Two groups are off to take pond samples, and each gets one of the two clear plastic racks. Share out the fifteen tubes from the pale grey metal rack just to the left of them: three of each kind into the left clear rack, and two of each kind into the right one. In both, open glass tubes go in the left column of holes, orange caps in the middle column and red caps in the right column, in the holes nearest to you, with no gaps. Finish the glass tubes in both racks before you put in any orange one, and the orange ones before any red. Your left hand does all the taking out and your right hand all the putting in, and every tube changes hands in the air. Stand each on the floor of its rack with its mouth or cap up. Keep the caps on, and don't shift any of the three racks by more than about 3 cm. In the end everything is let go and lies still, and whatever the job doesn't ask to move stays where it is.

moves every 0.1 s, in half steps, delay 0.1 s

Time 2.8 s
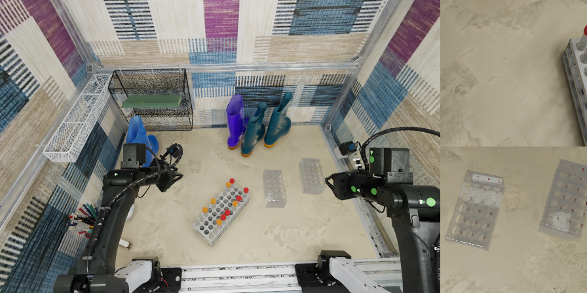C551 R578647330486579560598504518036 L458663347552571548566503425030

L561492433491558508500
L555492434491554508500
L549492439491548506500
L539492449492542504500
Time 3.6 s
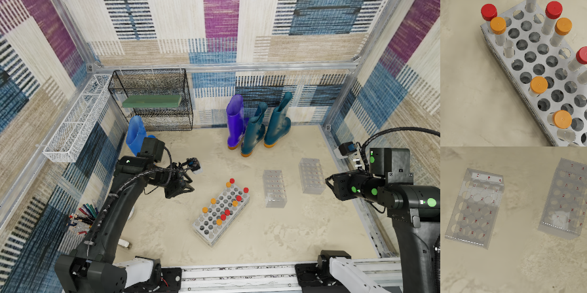C551 R578646329486579559598503519036 L470664334558579519530502405030

L525486474495520496500
L524486475495518496500
L519486479495516496500
L519486482495514496500
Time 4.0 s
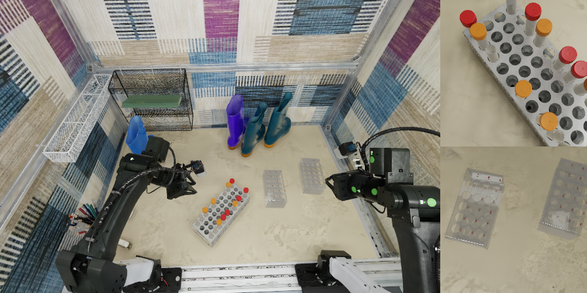C551 R578646329486579559598503519036 L472664331558580514522501402030

L519486482495514496500
L516486485495512496500
L512488487496508495500
L508488489496506495500
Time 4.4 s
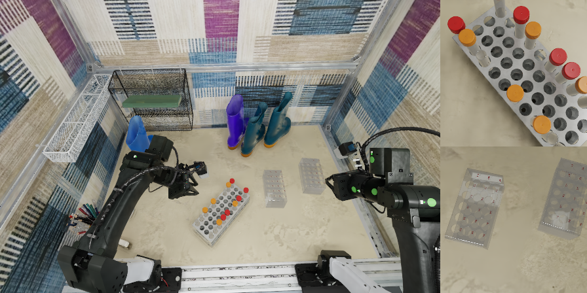C551 R578646329486579559598503519036 L474664330558581510517501401030

L508488489496504495500
L508488489496504495500
L508488489496504495500
L507490490498504496500
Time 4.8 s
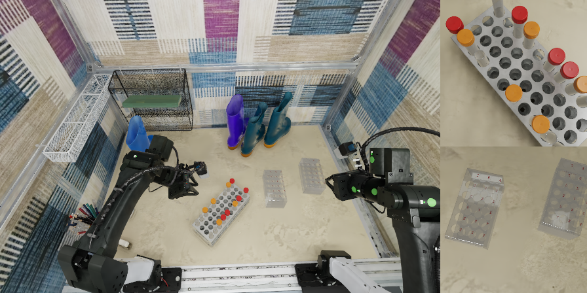C551 R578646329486579559598503519036 L474664330558581510516500401030

L506492492
L504496495
hold
hold
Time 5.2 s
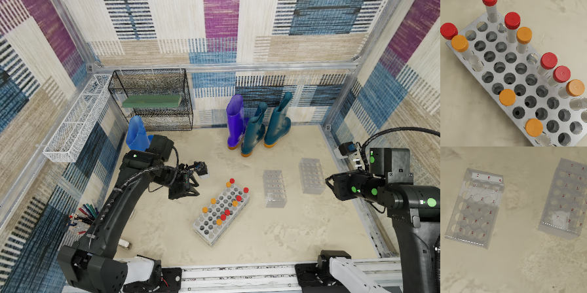C551 R578646329486579559598503519036 L475662329559580508515499401030

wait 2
L498502499502494497500
L495506496504490491500
L487520480506478485506
L479532464510468480506
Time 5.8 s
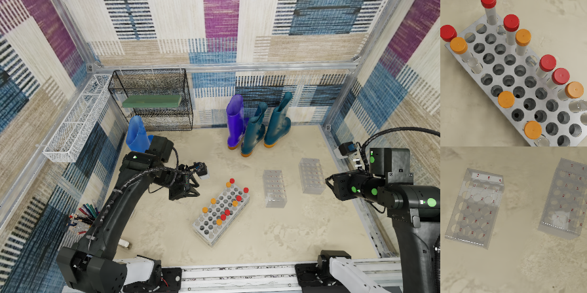C551 R578646329486579559598503519036 L475663328561579509516499401031

L471538458514460475500
L471538463516458472500
L471540468515458471500
L473542472512458471500
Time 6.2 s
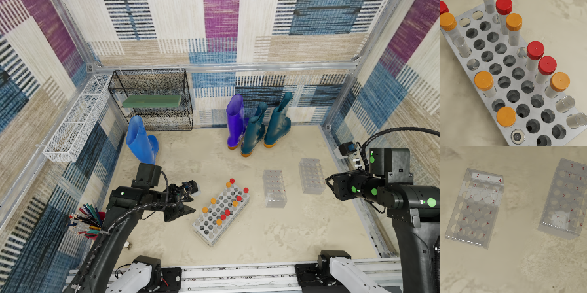C551 R578646329486579559598503519036 L471671318566572523533501405035

L476540472511460473500
L478536476508464476500
L482530481507470478500
L489518494504480485500
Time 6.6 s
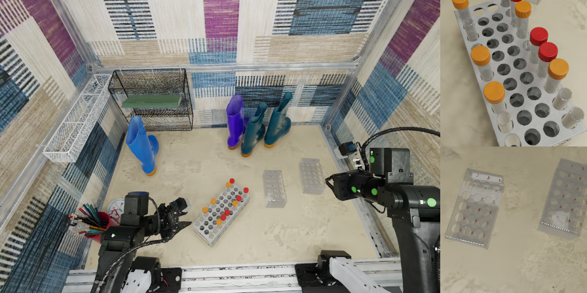C551 R578646329486579559598503519036 L467677311568561541550502413035

L491518496502484487500
L491516496503486490500
L488520493504484491500
L490520493503486492500
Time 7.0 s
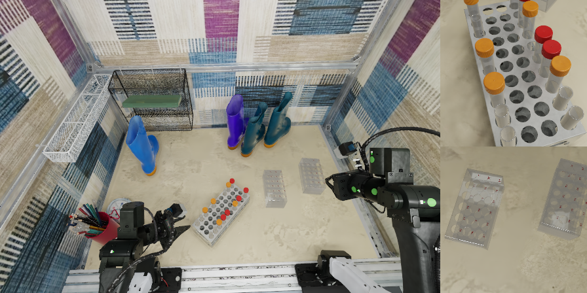C551 R578646329486579559598503519036 L465679309568556547556501417035

L492522491500488493500
L490522493499488492500
L489524494500486493500
L488524493502486494500
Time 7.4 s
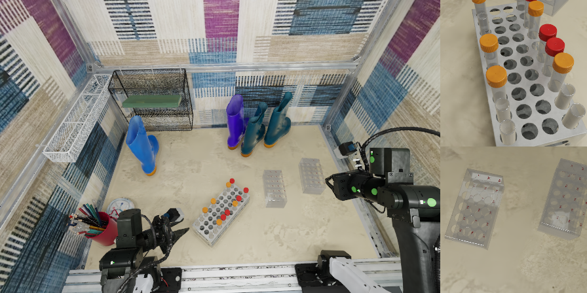C551 R578646329486579559598503519036 L464681308567552552561501421035

L492520494501490496500
L493516500498492496500
L497514500
L498514503
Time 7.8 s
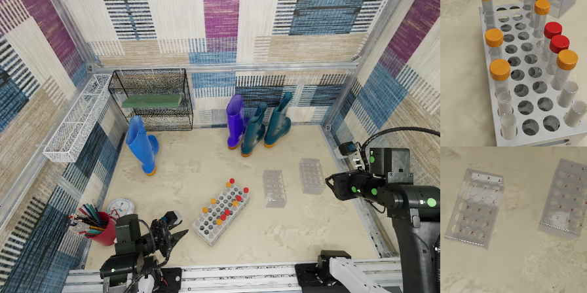C551 R578646329486579559598503519036 L463682307567550555564500423035

L496514505
L496512505
L496508505
L495502506
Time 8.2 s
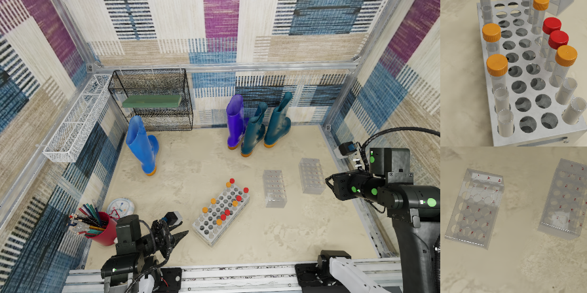C551 R578646329486579559598503519036 L463683306567551554564498423035

L495500506
L496498505
hold
hold
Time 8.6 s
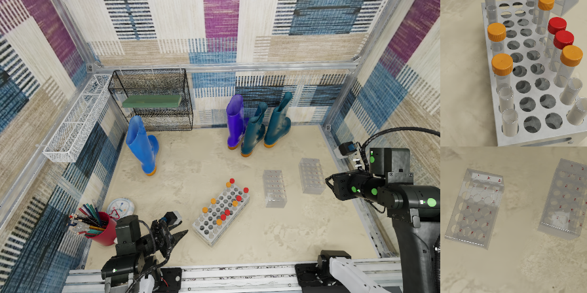C551 R578646329486579559598503519036 L463683307566551556565499424035

hold
L509496524504494501500
L519494547506486499500
L538512556506488499500
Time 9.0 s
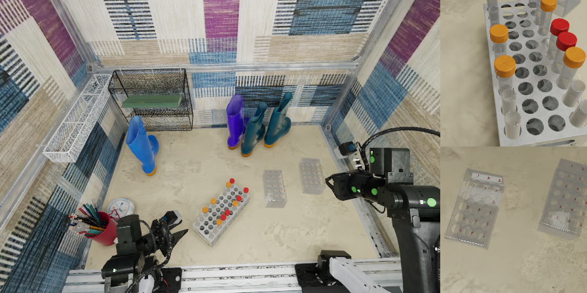C551 R578646329486579559598503519036 L464684307567550555563499423035

L535524569507482498500
L530530573507478498500
L520538563504478498500
L515540546507484498500
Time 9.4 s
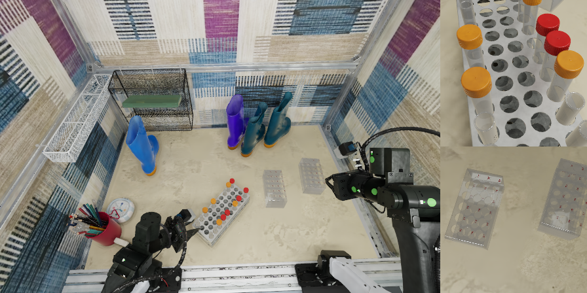C551 R578646329486579559598503519036 L472692311568553551560498420035

L506526535510488497500
L499522522506490499500
L498504516504492501500
L499492514506494499500
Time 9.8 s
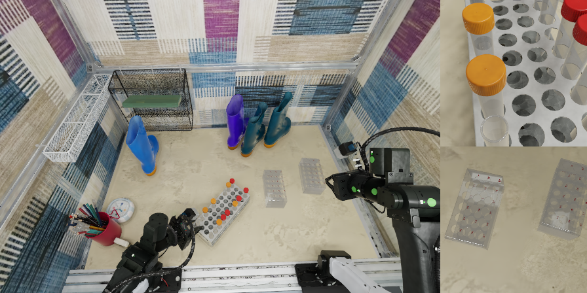C551 R578646329486579559598503519036 L474698315567552554563498423035

R495500504502498501500 L499492512504494501500
R489500504502494501500 L498494509
R468506513504480505500 L498496509
R445512519506468509500 L498496509
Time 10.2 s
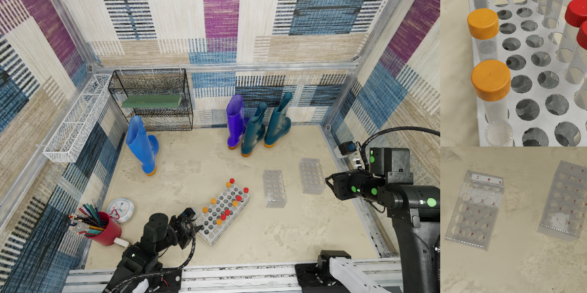C551 R577646330486579560598503520036 L474698316566551555564499423035

R424522528508454513500 L498496509
R413524529508448513500 L499496504
R406522531511444516500 L500494503501500498475
R403518532512442517500 L500494500501500498475
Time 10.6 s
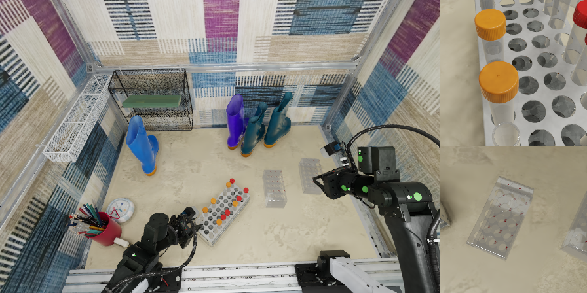C551 R568650333471577557592506538036 L473698317565551556566500425030

R403518532512442517500 L500494500501500498486
R403514529512440517500 L501492498
R401514528514440518500 L500468497500502500500
R402514523514440518500 L498446496497502500500
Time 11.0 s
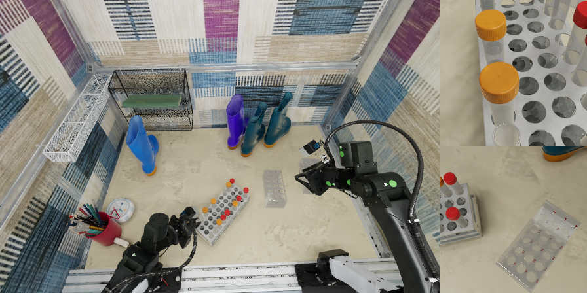C551 R555654339453573549579510561036 L473697317565551556566500425014

R410514520512444517500 L501418496497502500506
R419506514512448517500 L500414493
R427506510511452516500 L499422492493502502500
R431510505509454514500 L497426490493502502500
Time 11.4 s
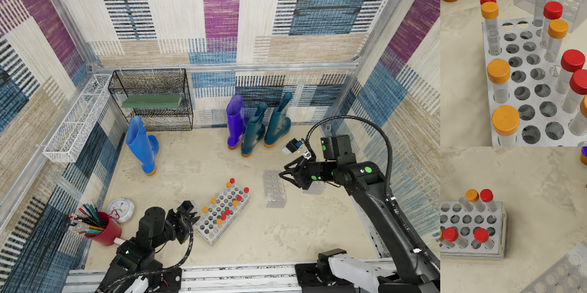C551 R543657344438568539561511578036 L474683317565549557566501425014

R432512504508456516500 L499428492493502502500
R433514502506456515500 L500426490493504502500
R450508497506466512500 L500454490493504502500
R447508497506464512500 L510458503495510504500
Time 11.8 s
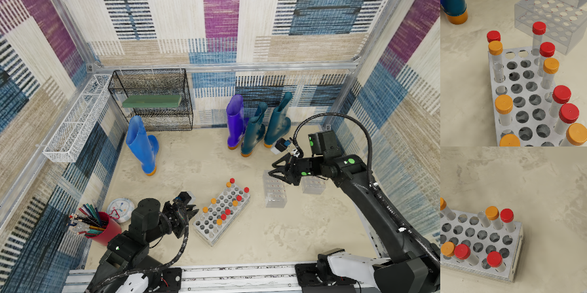C551 R534660347429564529546511588036 L474669318566548558566501425014

R444506498505462514500 L521460516495516504500
R440508500505458514500 L527450523496520502500
R438506503505458514500 L534456541503526500500
R436498502508456516500 L540470550504530498500
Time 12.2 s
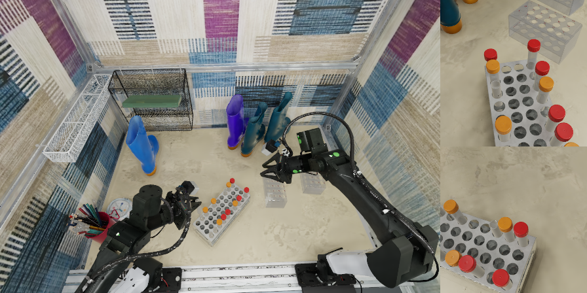C551 R527664349424562518532512594036 L477662322568551553562499421014

R434494500510456517500 L546480558506534499500
R436498499507456518500 L552480564507536498500
R437500497507456518500 L553476565511538496500
R440500497505456516500 L550474563512536494500
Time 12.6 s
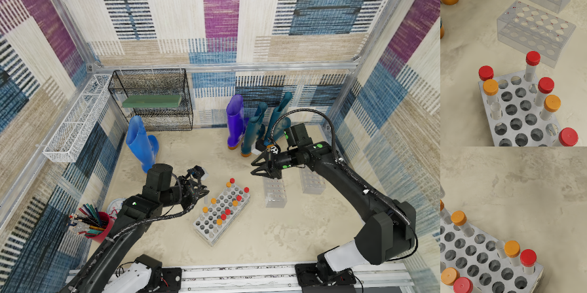C551 R518666352419558506514510599036 L484664332573555541551496414014

R442500494505458516500 L547472561512536494500
R450500490501462516500 L541476551510532493500
R458500486499466514500 L535480544508528493500
R465498483496470512500 L527484533506524495500
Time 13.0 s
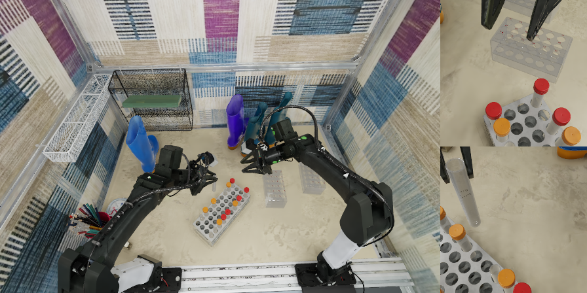C551 R509668355416554495497505600036 L491663343578554531539497408014

R472498481494474511500 L522486524504522495500
R480496477494480508500 L513488512504516495500
R483498477492482507500 L510492507501514496500
R484496478492484507500 L505494506500512497500
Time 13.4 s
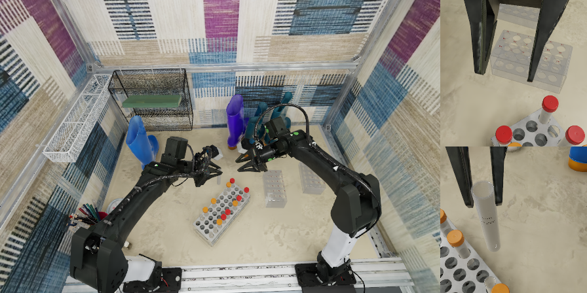C551 R506668356416553488488502599036 L494662348581552526531499405014

R483498482490486507500 L507494510498510499500
R485500481490486507500 L506496509497508498500
R485500481490488507500 L505498506496508499500
R483498482490488507500 L505500506496510499500
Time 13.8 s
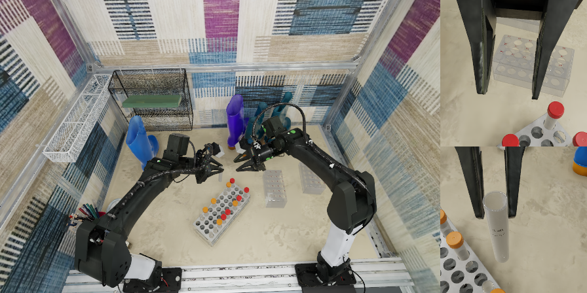C551 R504669357416552486484501599036 L496661351582552525529500404014

R486496482490488507500 L504500505496508499500
R489496482488490506500 L501500498494508498500
R493496480488492506500 L498500493494506498500
R494496478489492504500 L498498493494506498500
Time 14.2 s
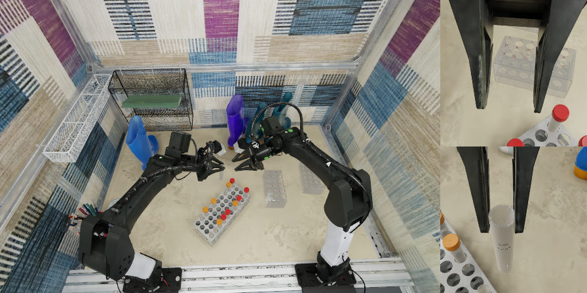C551 R503669358416552484482501598036 L497661352582552523527500404014

R494496478489492504500 L498498493497506498500
R494496478489492504500 L498498493497504498500
R495496481489494504500 L498500493
R497498488492496504500 L498502496
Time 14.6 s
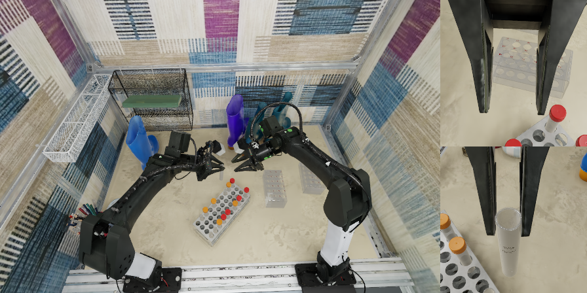C551 R502668356416550481480503598036 L497661352583551522526500403014

R498498493 L498500496
hold
hold
hold
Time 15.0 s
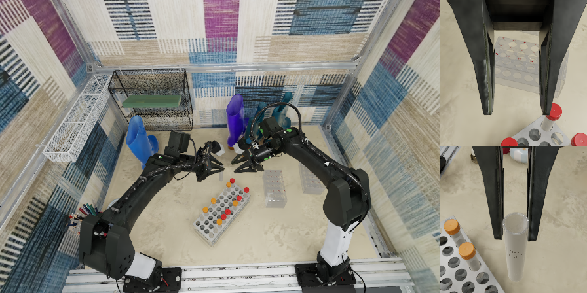C551 R502668355415548479478505597036 L496661351583551521525498403014

hold
R489506502
R473512502501504498500
R464516498
R464520498
R472520501501506496500
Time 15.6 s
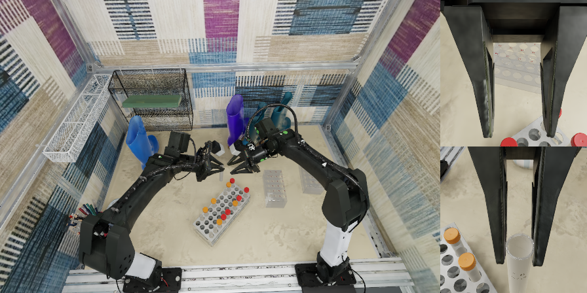C551 R497668353415547477476505597036 L496661351583551521525498403014

R478518509502508494500
R483516510502508494500
R490518510500508493500
R491522508500508493500
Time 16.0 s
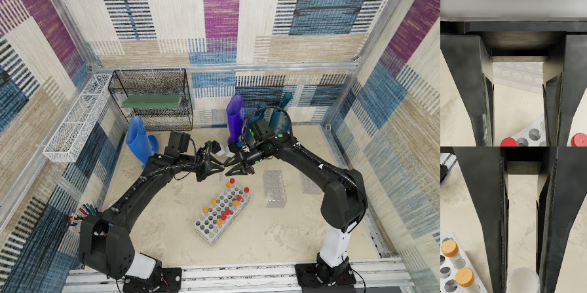C551 R493669352415547477476504597036 L496661351583551521525498403014

R492524507500508493500
R489524504500506493500
R491520506500506493500
R496518509500506493500
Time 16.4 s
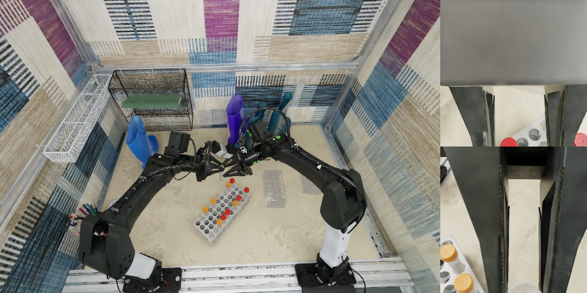C551 R491669351415547476476505597036 L496661351583551521525498403014

R500518510500508493500
R502516511500508493500
R502514511502508494500
R503514510502506494500
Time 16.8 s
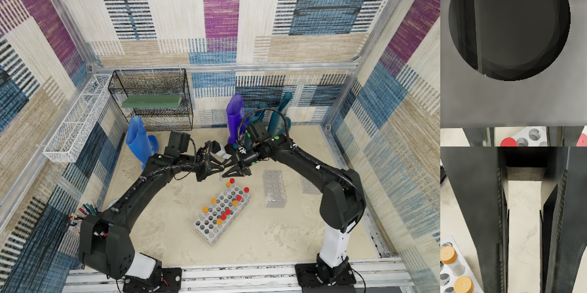C551 R490670351415547477476505597036 L496661351583551521525498403014

R504514508501506496500
R504508505501504496491
R503504502500502497491
R502498501500500500478
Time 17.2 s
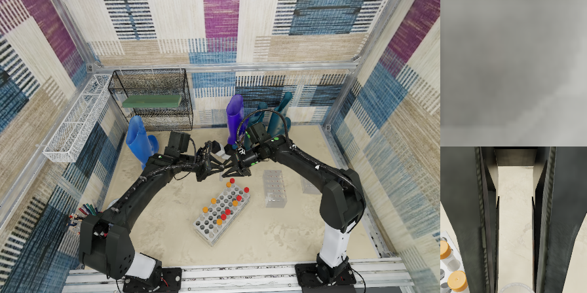C551 R491672352416549479479506598030 L496661351583551521525498403014

R500496500500500500482
R500496500500500500490
R500496500
hold
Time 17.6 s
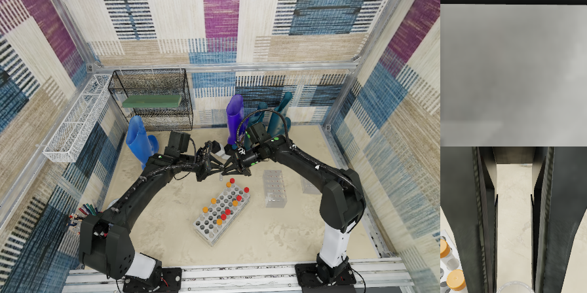C551 R491672352416550479479506598014 L496661351583551521525498403014

hold
R500496500500500500506
hold
hold
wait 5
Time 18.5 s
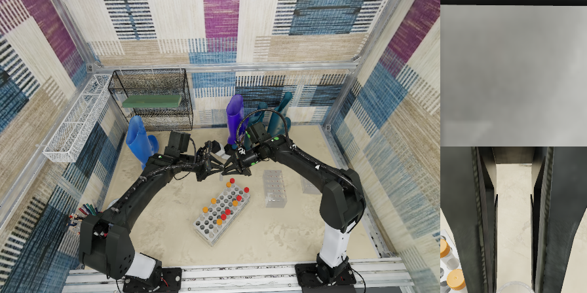C551 R491672352416550479479506598014 L496661351583551521525498403014

hold
L500502500499500502515
L500502500499500502515
R503498500 L488496493497502500510
R507500500 L477490487
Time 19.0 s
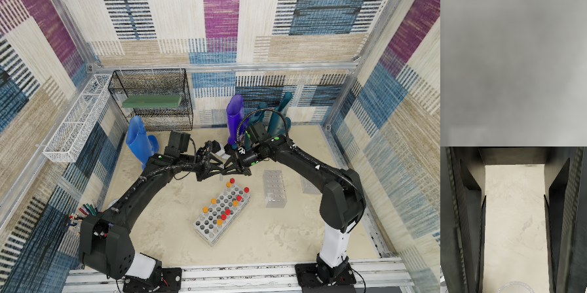C551 R491672352416550479479506598014 L496661352583551521526499403028

R522498504500504503500 L465480481497496500500
R536498509503508502500 L457470470498490499500
R560498508502522501500 L470470444500476497500
R581492506503534502500 L480490424497462498500
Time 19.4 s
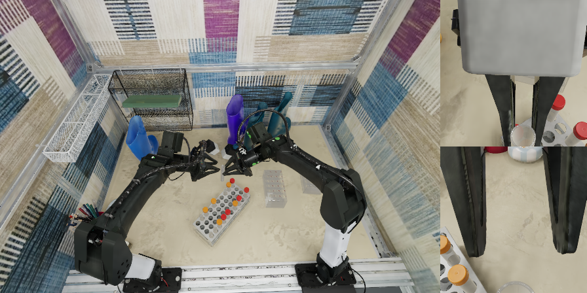C551 R493673352416551480481507598014 L491657350582551526530501405029

R592490505506544502500 L500510420491452498507
R593492510510548503500 L519510432492448497507
R565496517510538500500 L517508468494454498500
R561510519508536499500 L517524480494450498500
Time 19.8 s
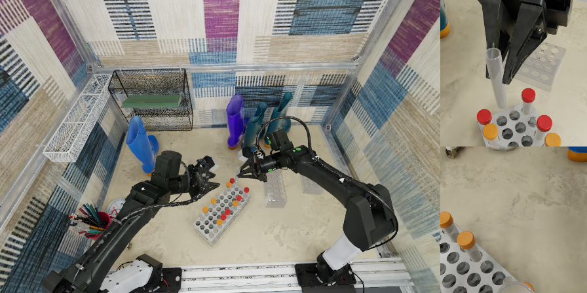C551 R507673351414551496501508600014 L492656334577551539545502411035

R563520520507538498500 L523536483494446498500
R566526512504536498500 L525542477495452496500
R569518515507538498500 L521540473498450496500
R568512516510538500500 L512538481502444494500
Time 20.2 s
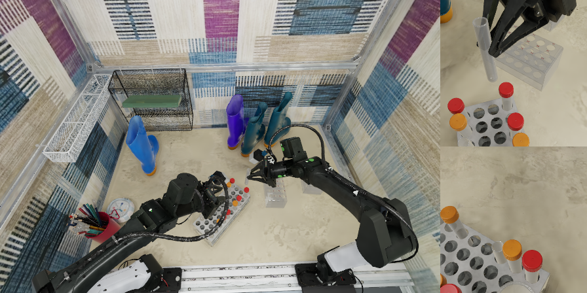C551 R517677351415552510517509598014 L498661326569553549558500418035

R569518515508536499500 L511540476502446494500
R572520514507538498500 L500544470502446494500
R572520514507538498500 L487544470502442494500
R570520510507538498500 L482544471502444494500
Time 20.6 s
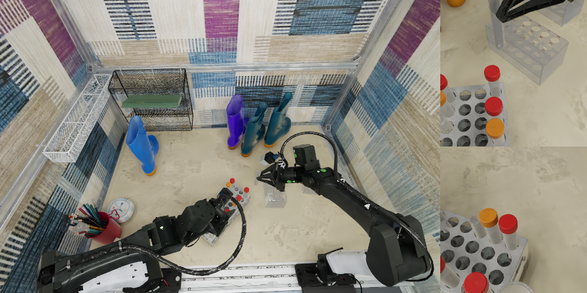C551 R527680352419553525534509594014 L502668317560553560571501429035

R567520511507536498500 L466546469501446496500
R566518512508534496500 L446552469501446498500
R568520514508534496500 L429556464502448501500
R554516511508528496500 L435552473504456505500
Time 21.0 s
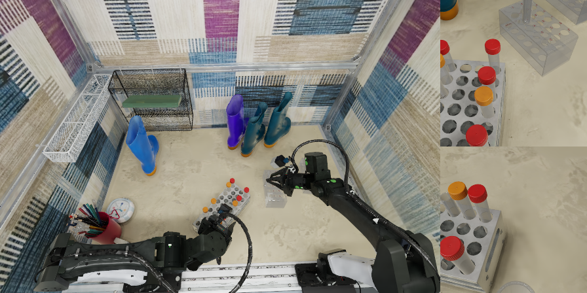C551 R537683352425554538550508587014 L501673308550551570582498443035

R548516509507526498500 L423548476505460506500
R544514508507524498500 L416542479505464506500
R544516508507522498500 L413536476505468506500
R540512507507520498500 L419530481507470508500
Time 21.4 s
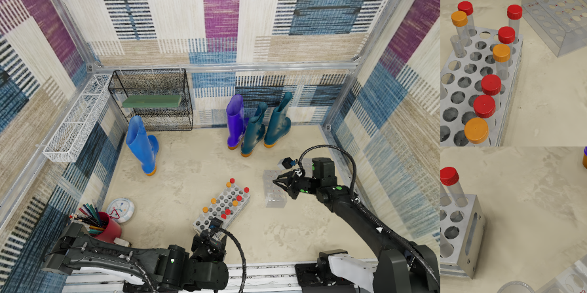C551 R544686353430555546559508580014 L494678301541552575589496454035

R531510509507516498500 L432522491510474507500
R524508508507512498500 L444508495512480504500
R520506507507510498500 L455500496512484501500
R516506505507508498500 L462496497512488504500
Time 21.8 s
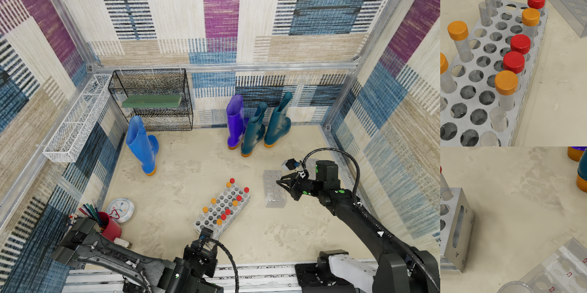C551 R547687353433555550564508577014 L486683297534554577592497462035

R515506504507508498500 L468494499512492504500
R514504505507508498500 L471494498514494505500
R515504506507508498500 L473492499514496505500
R515504506507506498500 L476494499514496508500
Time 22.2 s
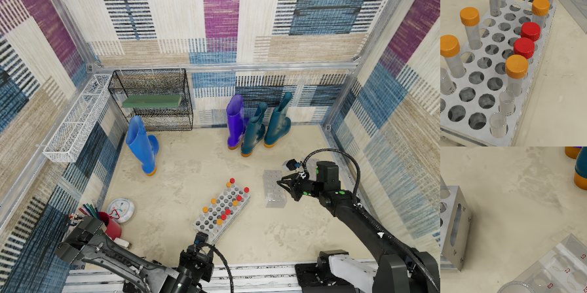C551 R548688353434555551565508576014 L483684294532554578593496464035

R514504505507506498500 L477492500514496508500
R512504504507506498500 L482490504514498508500
R510504503507506498500 L484488508512498507500
R512504504507506498500 L487488510512500507500
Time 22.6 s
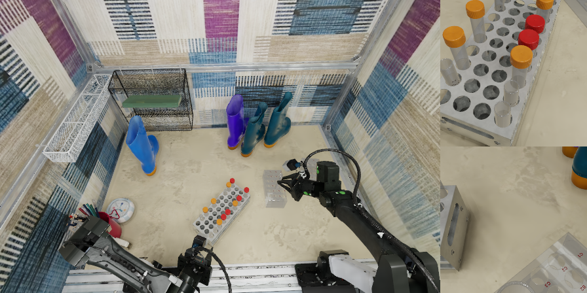C551 R548688353434555551565508575014 L482685293531553579594496466035

R509502504507504498500 L487488510514500508500
R508500506504502498500 L490488510513502510500
R502498504 L490488510513502510500
L491488508513502510500
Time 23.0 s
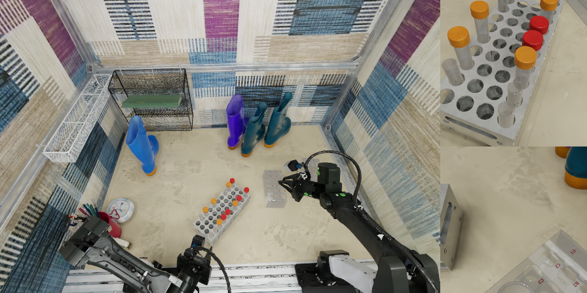C551 R550688353436554554567506574014 L481685293530553579594496467035

L492492507510502507500
L496494505506502505500
L498496503
hold
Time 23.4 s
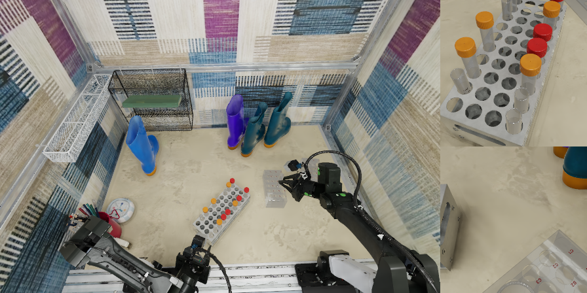C551 R550688354436554554567505574014 L480684294529550581594501466035

hold
hold
hold
R491498508503500500500 L503502502
R484496518503502500500 L508502506
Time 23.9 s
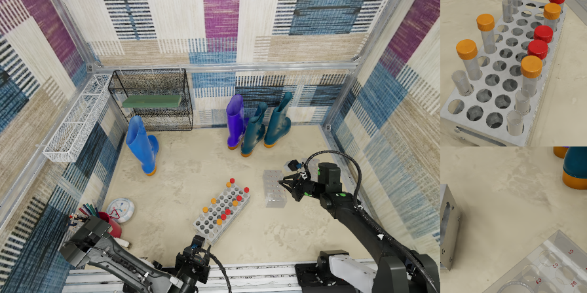C551 R550688354436554554567505574014 L480683294529550581594501466035

R473498525 L514504515500502500500
R463498529500502503500 L521506526
R472492527 L525516537500504497500
R485488524505504504500 L527524543
